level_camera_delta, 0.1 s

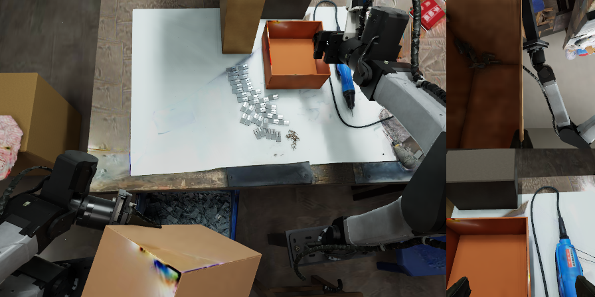R 307 587 457, -6 60 80, 100 3 5, 90. L -99 607 12, 92 34 -21, 30 -23 93, 2. Camera 727, 6 96 28, 100 -6 0

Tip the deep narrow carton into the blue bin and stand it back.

R520477496504514495503 L495491474478502491498
